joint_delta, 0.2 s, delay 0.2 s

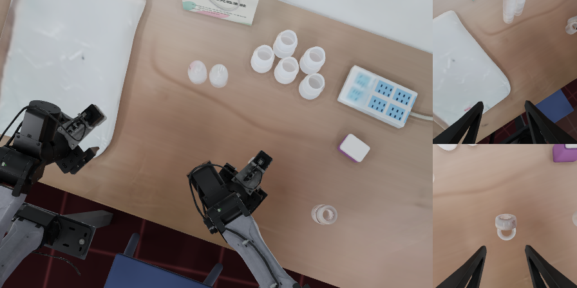R joints 52 99 65 -46 28 69, 261 -90 63, 44 -17 -88, -33 -94 1, 65. L joints -2 59 56 -62 14 27, 230 267 166, 38 -25 -89, -53 -85 1, 69. Camera 208 -39 1412, 8 3 -100, 33 -94 0

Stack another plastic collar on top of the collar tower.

R433539512518400435501 L500500500500500500501
